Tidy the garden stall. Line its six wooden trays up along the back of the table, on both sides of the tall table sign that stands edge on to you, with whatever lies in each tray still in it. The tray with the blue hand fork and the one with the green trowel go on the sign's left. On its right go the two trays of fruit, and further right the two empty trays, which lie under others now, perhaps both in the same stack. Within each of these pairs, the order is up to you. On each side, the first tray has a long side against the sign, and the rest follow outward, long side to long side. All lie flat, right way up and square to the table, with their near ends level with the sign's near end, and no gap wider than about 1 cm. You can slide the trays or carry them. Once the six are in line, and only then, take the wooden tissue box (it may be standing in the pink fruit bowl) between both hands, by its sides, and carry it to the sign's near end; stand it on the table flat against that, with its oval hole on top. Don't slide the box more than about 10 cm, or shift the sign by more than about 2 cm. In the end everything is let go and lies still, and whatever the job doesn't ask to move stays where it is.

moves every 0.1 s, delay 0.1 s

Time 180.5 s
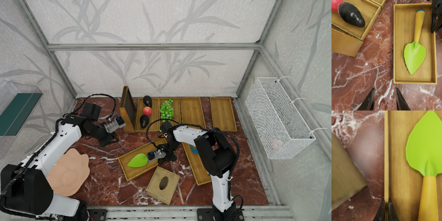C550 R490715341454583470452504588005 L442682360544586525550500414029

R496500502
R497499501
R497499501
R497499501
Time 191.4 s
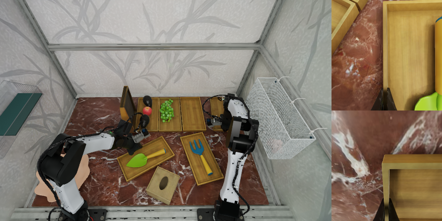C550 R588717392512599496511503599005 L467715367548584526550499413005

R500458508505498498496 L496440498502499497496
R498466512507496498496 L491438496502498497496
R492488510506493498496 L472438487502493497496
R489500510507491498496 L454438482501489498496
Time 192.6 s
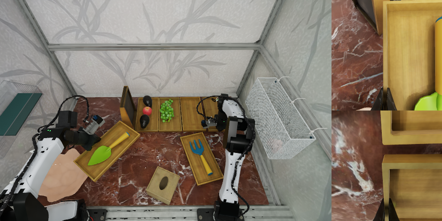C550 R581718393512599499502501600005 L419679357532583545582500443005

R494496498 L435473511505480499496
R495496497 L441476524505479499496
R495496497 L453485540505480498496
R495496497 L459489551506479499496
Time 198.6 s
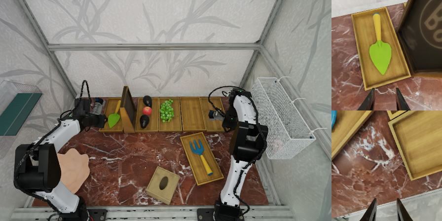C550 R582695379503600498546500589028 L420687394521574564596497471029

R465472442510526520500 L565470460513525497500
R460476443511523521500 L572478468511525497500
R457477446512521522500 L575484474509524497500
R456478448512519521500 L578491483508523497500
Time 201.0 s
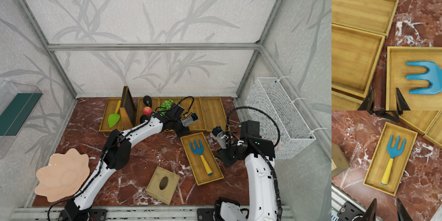C550 R555670334472589537582502557028 L535705384566572519528499404029

L503501500
L503501500
L502501501
L502501501
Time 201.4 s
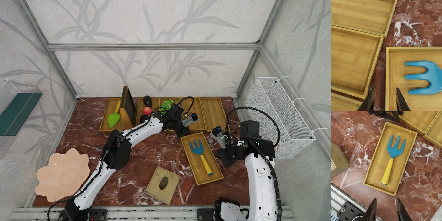C550 R555670334472589537582502557028 L536705384567572518526499403029

hold
L500499502
hold
hold
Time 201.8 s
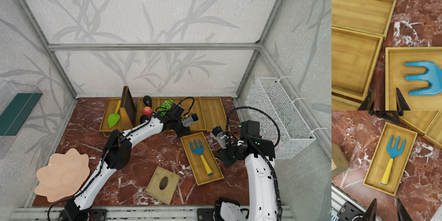C550 R555670334473589537582502557028 L536705384568572517525499403029

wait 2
L501508501
L501517500
L502526500
L501534499
L500535498
L499532498
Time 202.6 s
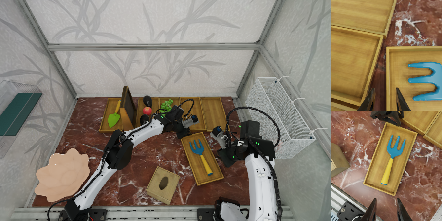C550 R555670334473589537582502557028 L537710385568571518525500403029

L500521498
L500511499
L500506498
L499507498
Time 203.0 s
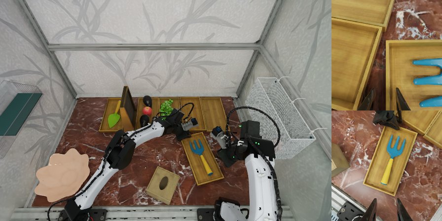C550 R555670334473589537582502557028 L537715385568571518525500403029

L498507497
L498508496
L498507497
L499503498
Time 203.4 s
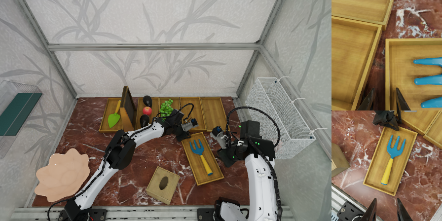C550 R555670334473589537582502557028 L537716384568571517525499403029

hold
hold
hold
L501498500
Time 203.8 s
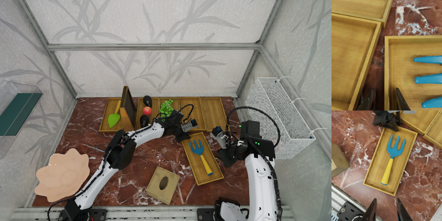C550 R555670334473589537582501557028 L536717384568572517525499403029

L501498500
L500498500
L500498501
L500498501
L500498501
L500498501500500500472
L500498501500500500472
L499498501500500500490
L499498501
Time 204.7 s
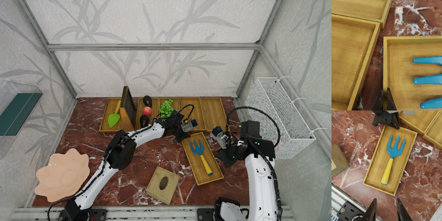C550 R555670334473589537582501557028 L537717384568572517525499403005

L500498501
hold
L500475500
L502451500499500498496
L503439500500500497496
L505432501501500494496
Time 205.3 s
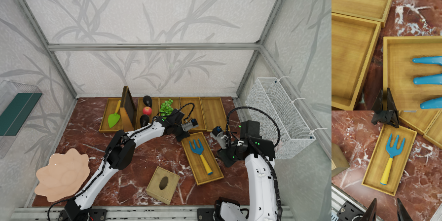C550 R555670334473589537582501557028 L536714384566574516526499403005

L497430498502498494496
L489427495502496494496
L469421489502490493496
L453417483503486491496
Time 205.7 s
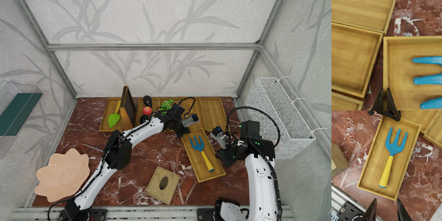C550 R555670334473589537582501557028 L534704383564574517527499404005

L439422478503483491496
L436424483505480490496
L433435488506478489496
L430447488506478491496
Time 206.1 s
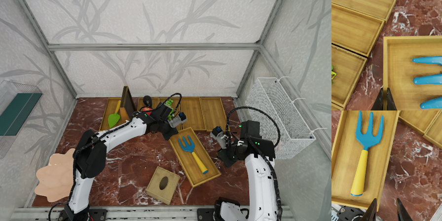C550 R555670334473589537582501557028 L514688372560576525541498409005

L428458485505479492496
L428463483504479492496
L427465482504479492496
L426466482504479493496
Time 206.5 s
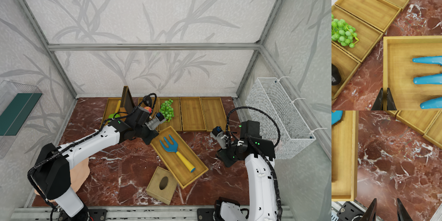C550 R555670334473589537582501557028 L488680364554575538559499419005

L425471481504480494496
L423479478503480495496
L422489476501481496496
L422494474500481497496
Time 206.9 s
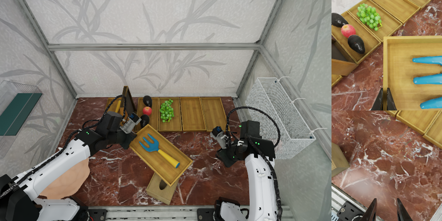C550 R555670334473589537582501557028 L463672358547572552574500433005

L424496475500482497496
L426498474500483497496
L428500474500484497496
L431502474500485497496
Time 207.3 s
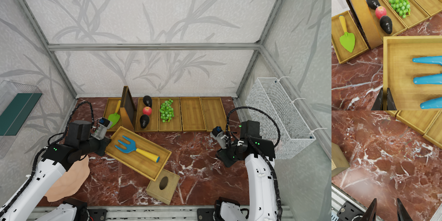C550 R555670334473589537582501557028 L435670351532571562589501454005

L432504476501485497496
L433505478501484497496
L433505481502482497496
L433504485503480498496
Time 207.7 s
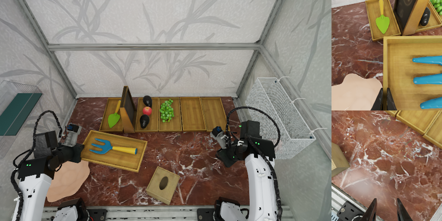C550 R555670334473589537582501557028 L406671345511572569598501483005

L438503492504478498496
L442503499504476498496
L449503508506474498496
L450501514507470499496
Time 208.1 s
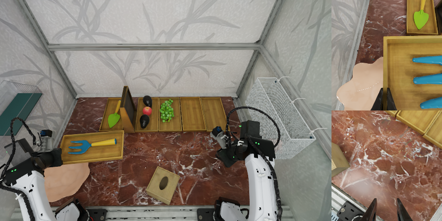C550 R555670334473589537582501557028 L384673340490573568599501513005

L453500520508466499496
L453499524509463500496
L460499530510462500496
L465500533511461501496
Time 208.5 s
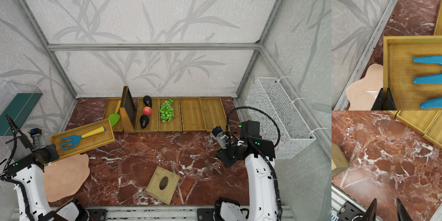C550 R555670334473589537582501557028 L372677345472574562591501541005

L470500537511460501496
L473499539512459501496
L477497543513459502496
L480491548515459504496
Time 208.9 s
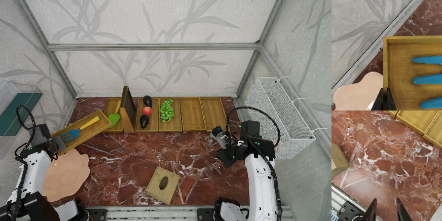C550 R555670334473589537582501557028 L368685354456577546574502567005

L484490553516458505496
L489494553515458505496
L494501552513457505496
L499508547510457504496
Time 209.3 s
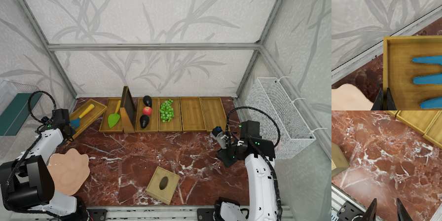C550 R555670334473589537582501557028 L368690372443576531549501587005

L504515545508459505496
L508519542506460505496
L510524533505467506496
L511526524504473506496
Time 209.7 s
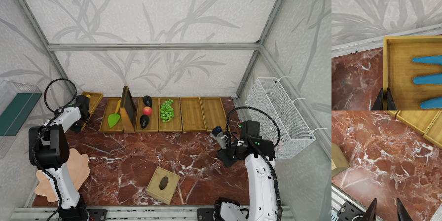C550 R555670334473589537582501557028 L373699392436576513518498598005

L509526508501481507496
L507525501500486507496
L508519495499491507496
L510513494499494507496
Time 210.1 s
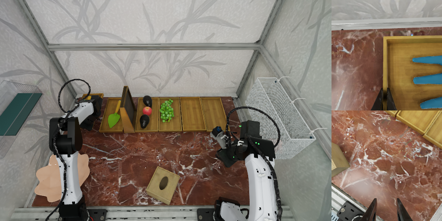C550 R555670334473589537582501557028 L379711398436576503502498600005

L512508495499496507496
L513506496500497507496
L510503496500498507496
L506502496499498507496
